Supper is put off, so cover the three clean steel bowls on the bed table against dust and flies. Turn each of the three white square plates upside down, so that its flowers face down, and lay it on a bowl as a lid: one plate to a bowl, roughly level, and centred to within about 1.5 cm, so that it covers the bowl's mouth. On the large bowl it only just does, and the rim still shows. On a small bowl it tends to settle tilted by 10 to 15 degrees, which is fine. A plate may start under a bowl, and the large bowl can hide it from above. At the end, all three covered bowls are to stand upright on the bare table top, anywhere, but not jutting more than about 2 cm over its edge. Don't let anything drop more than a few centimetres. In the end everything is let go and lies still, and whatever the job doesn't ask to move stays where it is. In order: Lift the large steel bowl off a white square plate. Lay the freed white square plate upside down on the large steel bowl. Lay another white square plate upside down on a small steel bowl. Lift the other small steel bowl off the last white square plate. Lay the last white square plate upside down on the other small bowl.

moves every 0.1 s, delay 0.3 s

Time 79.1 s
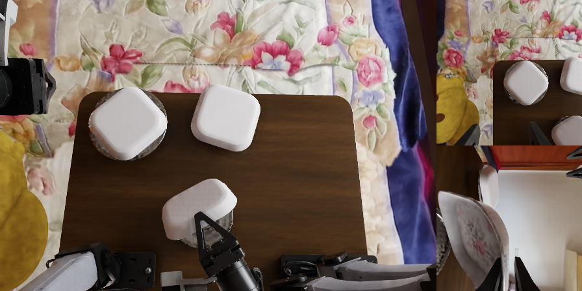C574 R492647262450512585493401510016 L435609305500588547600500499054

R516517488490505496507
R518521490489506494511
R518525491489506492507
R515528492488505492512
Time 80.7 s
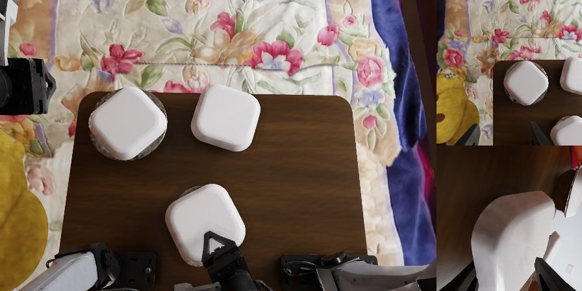C574 R498674250462567564468426559060 L435609305500588547600500499054

R496492507501501501500
R502494502501502501500
R507495498501504501500
R514494490502504500500
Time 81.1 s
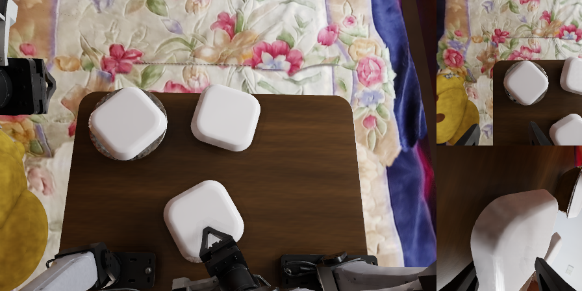C574 R497675252463568563466427559061 L435609305500588547600500499054

R522492484503505499500
R523479485504505498500
R520464491505507499500
R516447498505507500500
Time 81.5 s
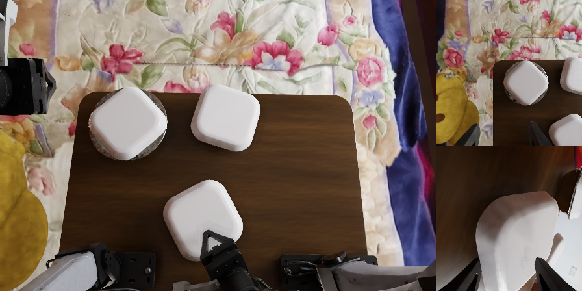C574 R498675248462569562467427560061 L435609305500588547600500499054

R515437502506506500500
R515449508507505499500
R516468512508505497500
R516484515509504495500
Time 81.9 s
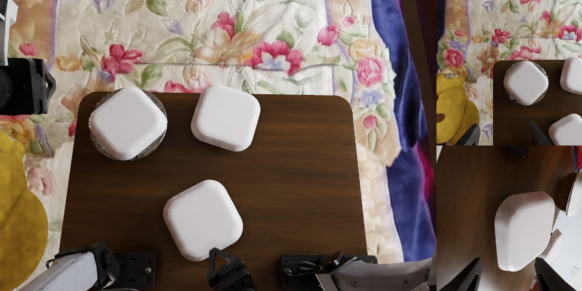C574 R500668241462570560468429563061 L435609305500588547600500499054

R513487513508503496500
R508487510507502498500
R506487509506502499500
R504488507505501500500
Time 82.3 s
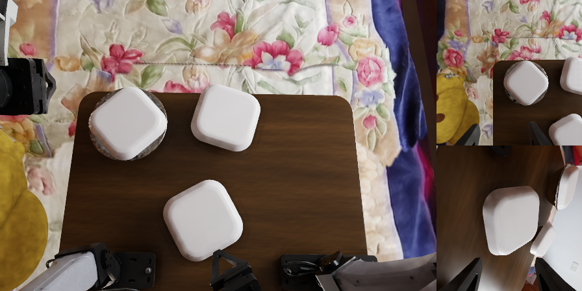C574 R502661241464570562470429563061 L435609305500588547600500499054

R503490506504501499500
R504494504503500499500
R503497502
R502499501
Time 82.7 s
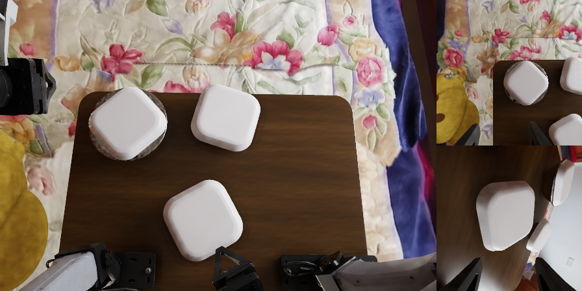C574 R503658243465568565470426561061 L435609305500588547600500499054

hold
hold
hold
hold
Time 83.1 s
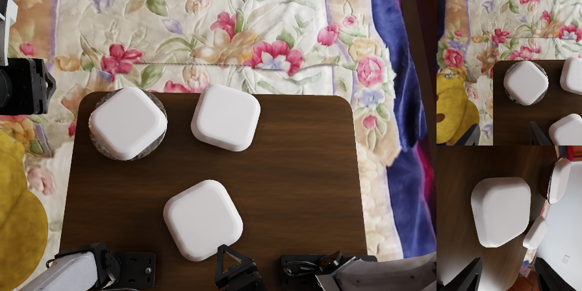C574 R504657244466566567470425559061 L435609305500588547600500499054

hold
hold
hold
hold
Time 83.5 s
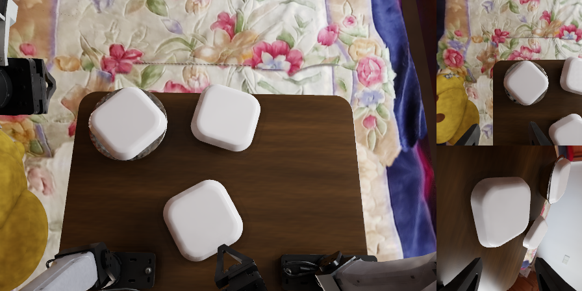C574 R504657244466566567470425559061 L435609305500588547600500499054

hold
hold
hold
hold
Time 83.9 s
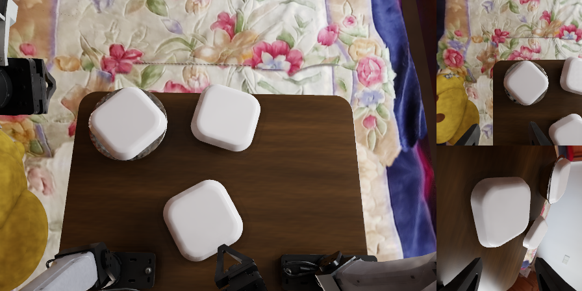C574 R504657244466566567470425559061 L435609305500588547600500499054

hold
hold
hold
hold
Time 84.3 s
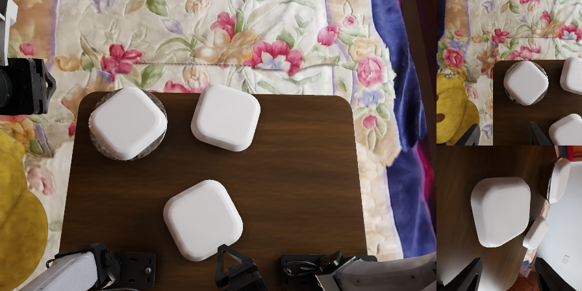C574 R504657244466566567470425559061 L435609305500588547600500499054

done
